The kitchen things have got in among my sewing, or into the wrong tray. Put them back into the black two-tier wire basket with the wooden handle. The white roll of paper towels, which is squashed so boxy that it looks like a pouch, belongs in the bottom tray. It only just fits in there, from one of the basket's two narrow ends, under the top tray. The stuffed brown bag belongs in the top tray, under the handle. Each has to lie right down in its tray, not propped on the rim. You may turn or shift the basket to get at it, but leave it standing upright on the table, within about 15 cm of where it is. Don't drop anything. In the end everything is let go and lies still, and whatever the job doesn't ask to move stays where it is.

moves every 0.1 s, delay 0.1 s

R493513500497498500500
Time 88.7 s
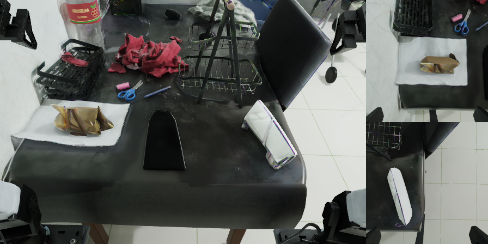C545 R588564369500587549600501499095 L411564373500587550600501499094

R486527501495495500500
R483535501493494500500
R481534502495494500500
R482530504497495499500
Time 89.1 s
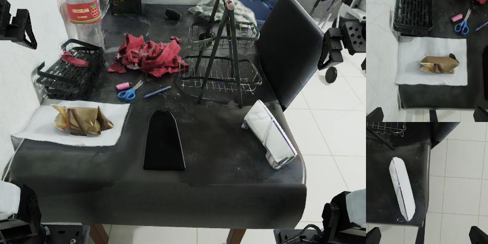C545 R582576368495592539600503506095 L411564373500587550600501499094

R483529504498495499500
R483529503498496499500
R483530504498496499500
R483529504497496499500
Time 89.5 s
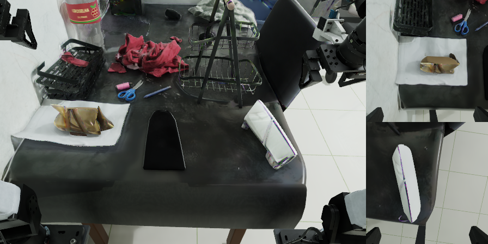C545 R576588368493595531599503513095 L411564373500587550600501499094

R482530504497496499500
R483532505496496499500
R483535505495496500500
R489526505496498500500
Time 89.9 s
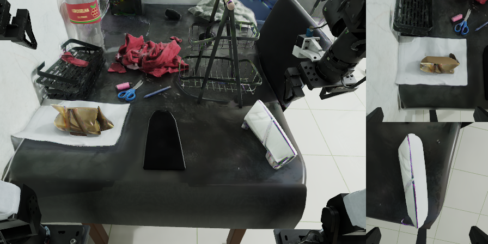C545 R570598368491596525598504520095 L411564373500587550600501499094

R491521505497498500500
R491517504498499500500
R491518502497498500500
R492518500496499500500
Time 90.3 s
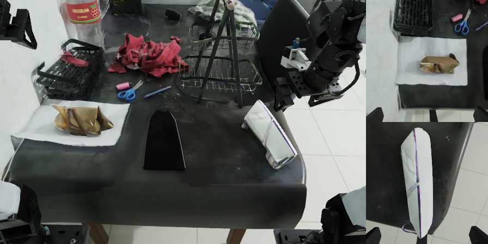C545 R567604369490597522597504523095 L411564373500587550600501499094

R493515500497499500500
R494513500
R494512499497499500500
R494512499497500500500
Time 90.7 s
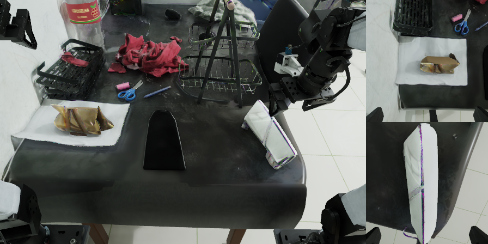C545 R565607370490597520597505525095 L411564373500587550600501499094

R494513499497500500500
R495511498497500500500
R497508498
R498506498
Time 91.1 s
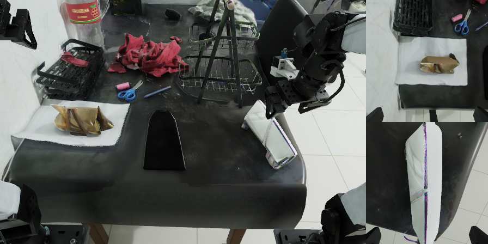C545 R564610370490598519596505526095 L411564373500587550600501499094

R498505497
R498505497
R499504497
R500503498
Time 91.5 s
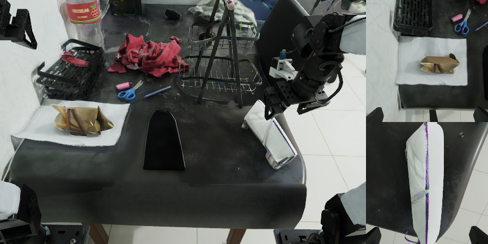C545 R564610370490598518596505526095 L411564373500587550600501499094

R500502498
hold
hold
hold
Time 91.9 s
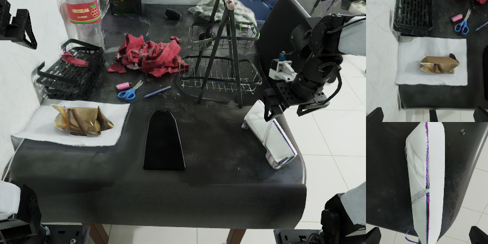C545 R564611370490598517597506525095 L411564373500587550600501499094

hold
R499514503
R497529505
R497526505
R497529510501499499500
R496529516504499500500
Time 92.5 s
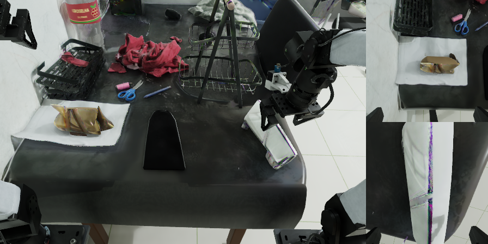C545 R563620369490599514596506526095 L411564373500587550600501499094

R497523513504499500500
R497528512503500500500
R496529516504500500500
R496523514504500500500
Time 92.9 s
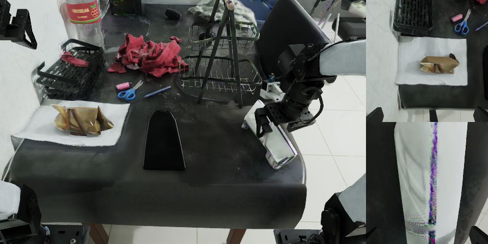C545 R562630371490598514596506526095 L411564373500587550600501499094

R497516511503500500500
R498506511504500500500
R499504510504500500500
R500506506
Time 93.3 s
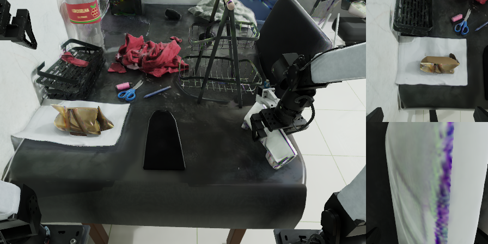C545 R561634373490598516596505527095 L411564373500587550600501499094

R500504503501500500495
R500502502501500500495
R500501502501500500490
R500501502500500500490
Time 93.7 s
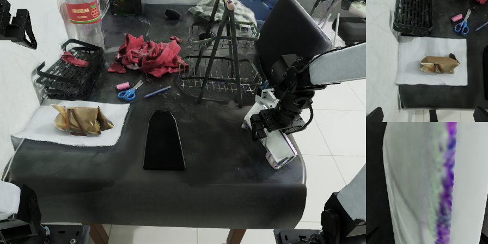C545 R561635374490598517596505527087 L411564373500587550600501499094

R500501501500500500490
R500500501500500500490
R501500501500500500490
R501500502500500500490
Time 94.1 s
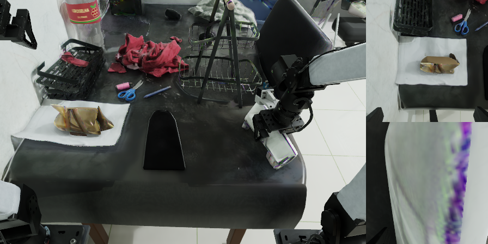C545 R561635374490598517596505527071 L411564373500587550600501499094

R501500501500500500490
R501499501500500500490
R500499501501500500490
R500499501501500500490
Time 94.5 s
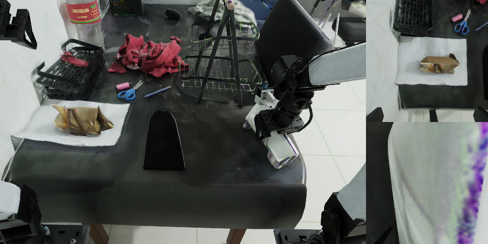C545 R561635374490598516596505527064 L411564373500587550600501499094

R500499501501500500495
R500499501501500500495
R500491501501502500495
R500483501501503500505
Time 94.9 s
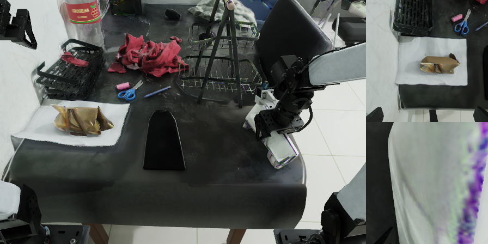C545 R561635374490598516596505527064 L411564373500587550600501499094

R499479501501507500500
R497474501501510500500
R492475500501516500500
R489477498502520500500
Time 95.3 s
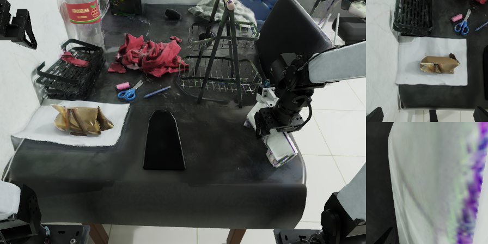C545 R560633374492598517598505519064 L411564373500587550600501499094

R487481496502525500500
R487484496502528500500
R487486496502530500500
R488487497502531500500
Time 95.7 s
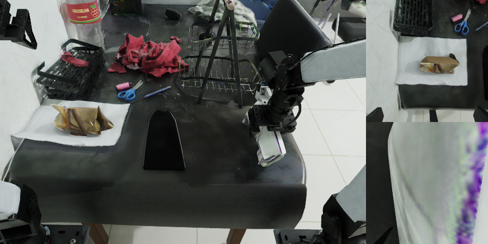C545 R555632373496598518600505497064 L411564373500587550600501499094

R489487497502532499500
R489487498502533499500
R489488498502533499500
R489491497501533499500
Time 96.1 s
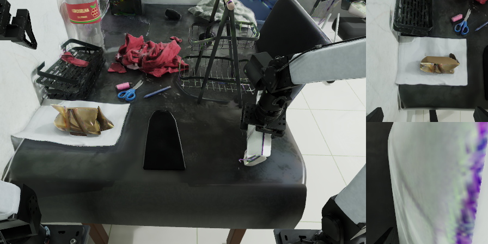C545 R550631372500598520595506470064 L411564373500587550600501499094

R490495495500533498500
R491497494499533498500
R492497494499532498500
R493496494499532497500
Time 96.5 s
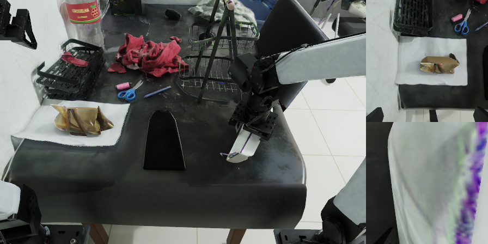C545 R545631371505598520583507444064 L411564373500587550600501499094

R495499495499529497500
R497501495499525497500
R502501495499518496500
R504501495499513496500
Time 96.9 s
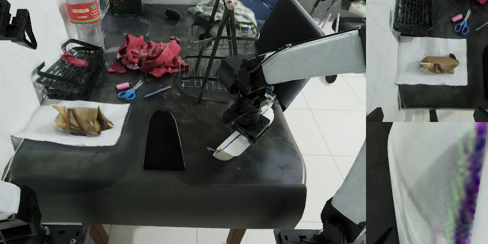C545 R541633370509598518567507426063 L411564373500587550600501499094

R505501497499509496500
R505503497499507496500
R505504497499506496500
R504504498499504497500
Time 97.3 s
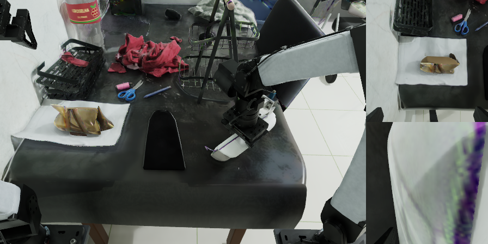C545 R542634369511598516561506421063 L411564373500587550600501499094

R504504498500503497500
R503503498500502497500
R503502498500501497500
R504502497499501496500
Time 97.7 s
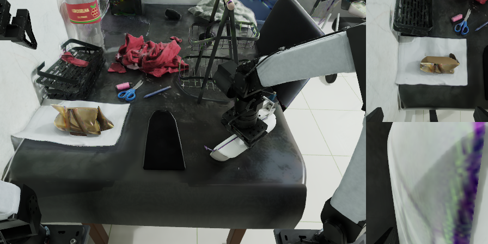C545 R542635370510598516560507420063 L411564373500587550600501499094

R505502496499500496500
R505501496499500496500
R504501497499500497500
R504501496499500497500
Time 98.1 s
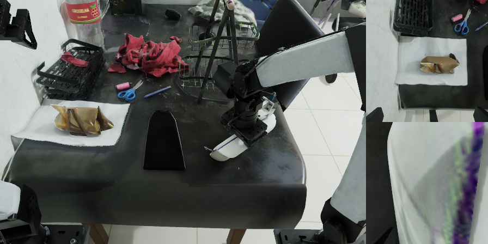C545 R542635370511598517560507420063 L411564373500587550600501499094

R504501496499500497500
R504501497
R504501496
R504501496
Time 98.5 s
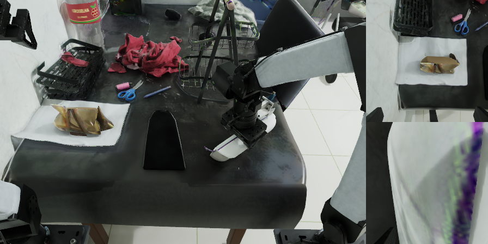C545 R542635370513598517560507420063 L411564373500587550600501499094

R503501496
R503501496
R503501497
R502501497
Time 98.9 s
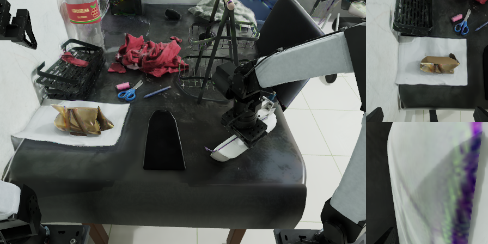C545 R542635370513598517560506420063 L411564373500587550600501499094

R502501497
R501501498
R501501498
hold
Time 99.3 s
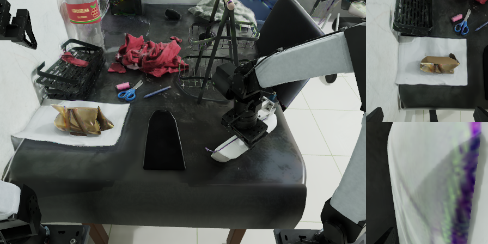C545 R543635369514598517560505420063 L411564373500587550600501499094

hold
hold
R500500500499500500527
R500500500499500500527
R499500500500500501516
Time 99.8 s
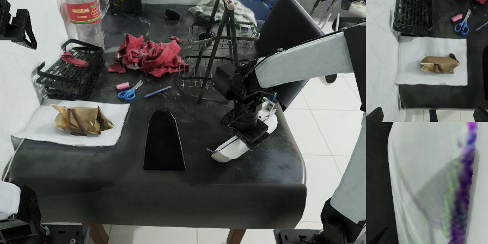C545 R543635368515598515560503420089 L411564373500587550600501499094

R497499503
R497498503
R497498503
R494479500
R491460497
R490443496502500501500
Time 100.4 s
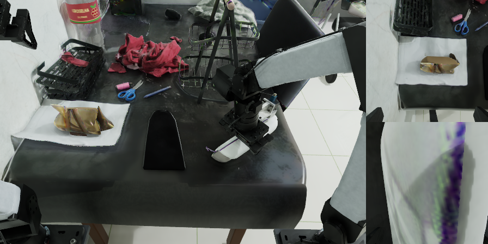C545 R544634367516598513560500420089 L411564373500587550600501499094

R487430497505499502500
R490431500507496499500
R496437500509493495500
R499444506512489491500
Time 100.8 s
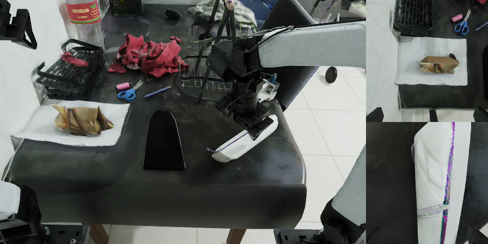C545 R538617368514597519563506423089 L411564373500587550600501499094

R501446512515486489500
R501445518518483488500
R501442521520481488500
R500441522521480488500
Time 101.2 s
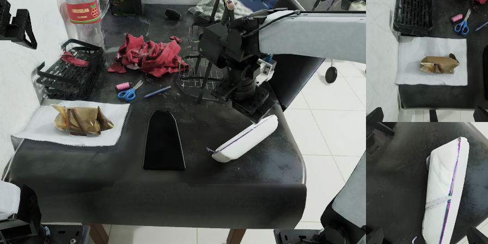C545 R537605372521592532574507433089 L411564373500587550600501499094

R499439523521480488500
R499438524522480488500
R498438525522480488500
R497437526523480488500
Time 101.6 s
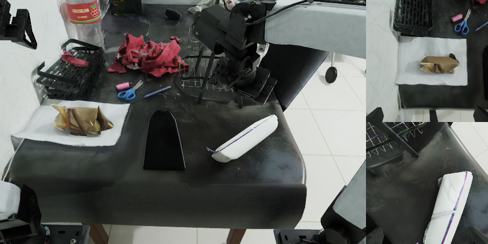C545 R537594376524584549586504449089 L411564373500587550600501499094

R494434528524479490500
R491432532526479491500
R490429534527480493500
R488428539528480494500
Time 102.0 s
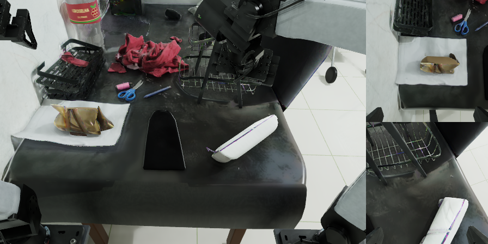C545 R536583382523573564595498468089 L411564373500587550600501499094

R487426542528481495500
R489437534524486498495
R491434541524488500495
R490430548525487502490
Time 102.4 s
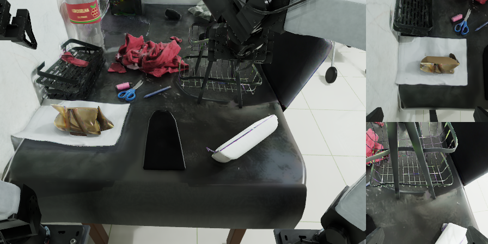C545 R532575390516563576599493485085 L411564373500587550600501499094

R491436541523490504490
R485437548523488505490
R479440556522485504490
R481448548519487505490
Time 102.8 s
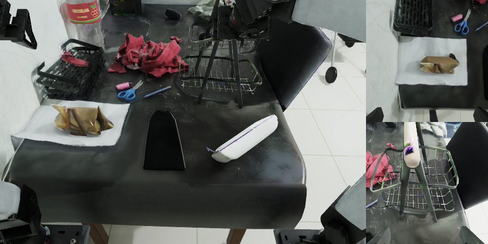C545 R532563402509552585600494493070 L411564373500587550600501499094

R484456533516490505491
R486464515513493505495
R488466511512495506500
R490467511512496507500
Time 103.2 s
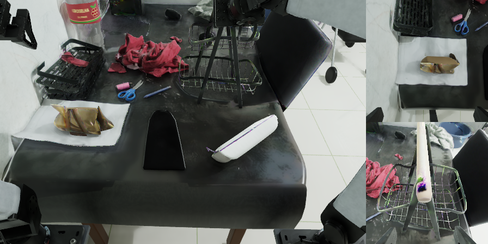C545 R530561408505548588600493498062 L411564373500587550600501499094

R491468510511496507500
R492471509510497506500
R495476507508499505500
R498485505506500504500
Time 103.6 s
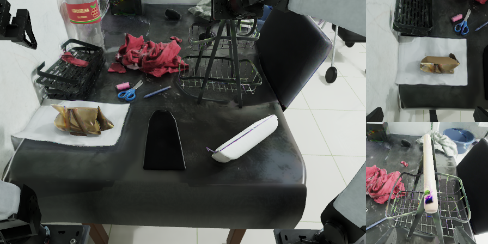C545 R528554410500542591600497501062 L411564373500587550600501499094

R500493503503500502500
R501499502
R502502500
R501502499
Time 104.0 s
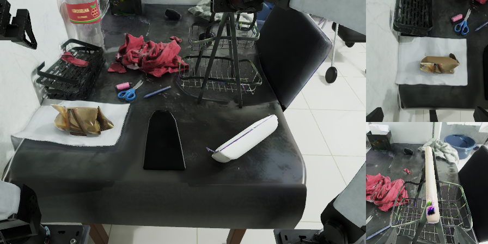C545 R528552411499539592600499501062 L411564373500587550600501499094

R501503499
R501503499
R501503499
R501503499
R501503499
R501503499
R501503499
R505507513497500500500
R510511526494499500500
R509511529493499499500
